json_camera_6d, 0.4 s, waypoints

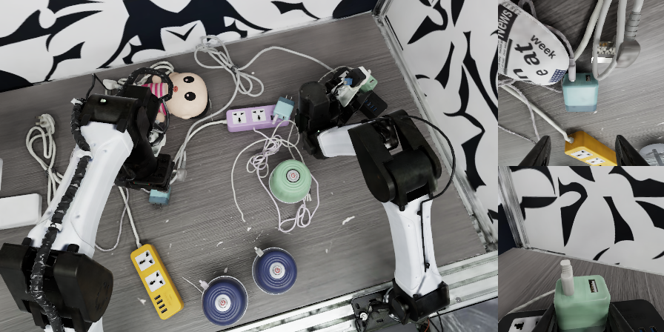R 286 -200 826, 82 -52 25, 57 78 -24, 41. L -210 45 705, -3 51 86, 99 11 -3, 58. Camera 772, 1 -31 -95
{"right": {"position": [0.286, -0.200, 0.826], "rotation": [0.070, -0.340, -0.938, 0.573, 0.783, -0.241], "gripper": 0.041}, "left": {"position": [-0.210, 0.045, 0.705], "rotation": [0.104, -0.856, 0.507, 0.994, 0.105, -0.027], "gripper": 0.058}}

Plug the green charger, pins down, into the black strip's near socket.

{"right": {"position": [0.286, -0.200, 0.826], "rotation": [0.069, -0.342, -0.937, 0.573, 0.782, -0.243], "gripper": 0.000}, "left": {"position": [-0.212, 0.057, 0.736], "rotation": [0.091, -0.860, 0.503, 0.995, 0.094, -0.020], "gripper": 0.058}}
